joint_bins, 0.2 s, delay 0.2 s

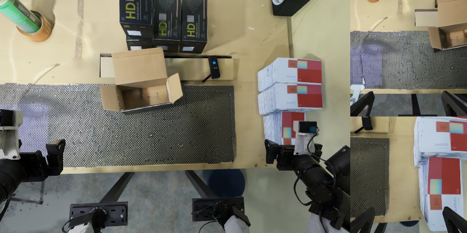R joints -36 73 69 -58 -13 -33, 269 -377 212, 51 -9 -86, -1 -100 9, 95. L joints 14 77 97 -83 7 12, 281 279 306, 47 0 -89, 0 -100 0, 95. Camera 302 10 769, 9 -9 -99, -1 -100 9

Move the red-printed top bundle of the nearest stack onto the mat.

119 133 122 140 123 120 255 128 128 128 128 128 128 255
